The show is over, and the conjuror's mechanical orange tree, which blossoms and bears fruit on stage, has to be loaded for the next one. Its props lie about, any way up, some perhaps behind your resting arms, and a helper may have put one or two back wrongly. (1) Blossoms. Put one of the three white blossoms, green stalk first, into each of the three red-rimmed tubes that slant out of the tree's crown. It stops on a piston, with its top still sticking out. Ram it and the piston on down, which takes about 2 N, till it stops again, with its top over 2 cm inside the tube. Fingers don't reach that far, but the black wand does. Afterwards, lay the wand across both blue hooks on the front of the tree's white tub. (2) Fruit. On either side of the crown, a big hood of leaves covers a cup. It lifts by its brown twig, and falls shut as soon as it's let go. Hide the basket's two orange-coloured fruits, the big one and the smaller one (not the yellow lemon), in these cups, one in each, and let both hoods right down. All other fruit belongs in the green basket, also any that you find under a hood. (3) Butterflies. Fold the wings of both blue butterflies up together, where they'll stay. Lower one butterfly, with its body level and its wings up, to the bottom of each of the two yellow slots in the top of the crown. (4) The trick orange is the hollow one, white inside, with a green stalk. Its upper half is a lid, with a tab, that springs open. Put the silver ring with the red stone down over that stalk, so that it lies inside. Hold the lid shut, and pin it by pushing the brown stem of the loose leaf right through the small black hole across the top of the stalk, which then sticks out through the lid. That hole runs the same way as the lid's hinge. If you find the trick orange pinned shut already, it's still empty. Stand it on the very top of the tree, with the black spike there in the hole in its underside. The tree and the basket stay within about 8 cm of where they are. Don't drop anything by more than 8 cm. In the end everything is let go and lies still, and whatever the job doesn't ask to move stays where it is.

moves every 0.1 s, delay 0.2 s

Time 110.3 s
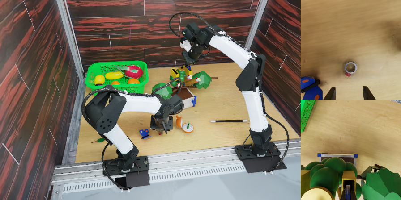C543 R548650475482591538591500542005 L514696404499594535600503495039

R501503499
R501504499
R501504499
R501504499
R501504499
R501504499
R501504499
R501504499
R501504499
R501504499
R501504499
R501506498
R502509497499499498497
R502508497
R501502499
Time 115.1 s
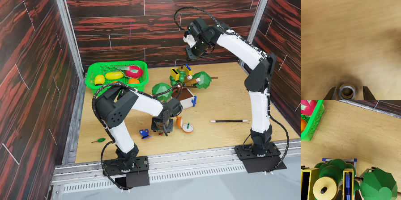C543 R549642474476585548591502542015 L515706409501592538600503491039

R501491500504500501500 L497506495497501500500
R501492500504500501500 L498506494497501500500
R501492500503500501500 L498505495497501500500
R501493499503500500500 L498505495497501500500
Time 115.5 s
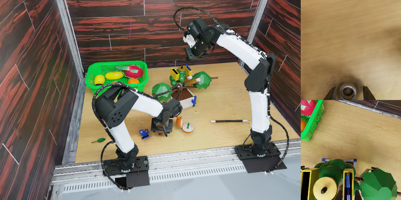C543 R549641474476584548591502542015 L515706409501593538600503491039

R501493499 L498505495497501500500
R501493499 L497505495
R501493499 L497505495
R501493499 L497505496
R501494499 L497505496
R501494499 L497505496
R501494500 L498505495
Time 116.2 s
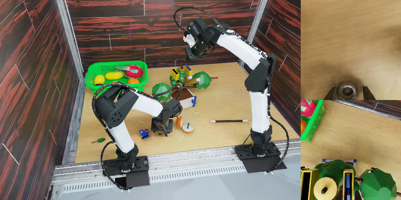C543 R549641474477584549591501542015 L515706409501593537600502491039

R501495500 L498505495
R501495500 L498504496
R501496500 L498504496
R501496500 L498504496
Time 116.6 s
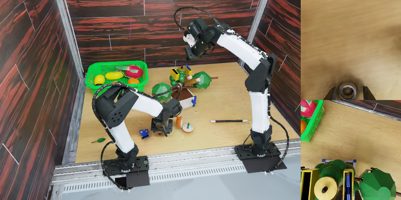C543 R549640474477584550591501541015 L515706409501593537600502491039

R501496500 L498504497
R501496500 L497504497
R501496500 L498504496
R501496500 L498504496
R500498500 L498504496
L498504496
R499502501 L498504496
R499503501 L498503497
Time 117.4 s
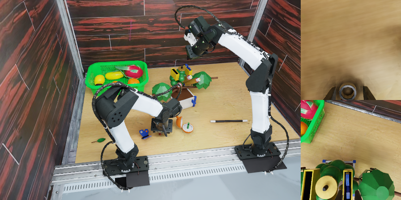C543 R549639473476583551591501541015 L515707409501593537600502491039

R499502501 L499502498
R499503500
R499502500
R499502501
R499503500
R499503500
R499503500
R499503500
R500503500
R500503500
R500503500 L499501499500500500472
R500502500 L499501499500500500472
